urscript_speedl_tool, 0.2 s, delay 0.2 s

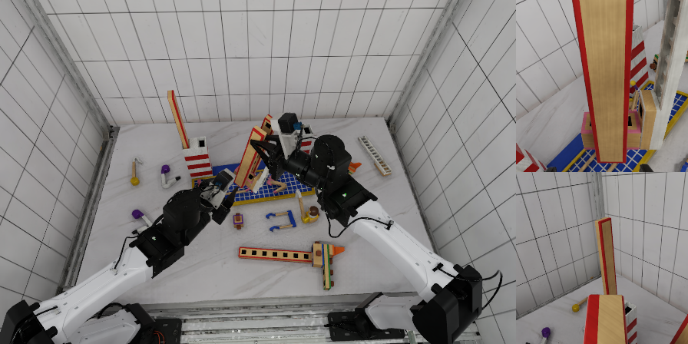R -2 548 448, -81 4 58, 59 9 81, 15. L -78 673 406, 48 27 83, 79 28 -55, 45. Camera 933, 0 83 55, 100 0 0

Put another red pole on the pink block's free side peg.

speedl(in_tool([-0.002, -0.001, 0.000, 0.00, -0.01, 0.02]), a=5) # right
rq_move(255) # right
speedl(in_tool([-0.002, -0.002, -0.001, 0.00, 0.00, 0.00]), a=5) # left
rq_move(134) # left
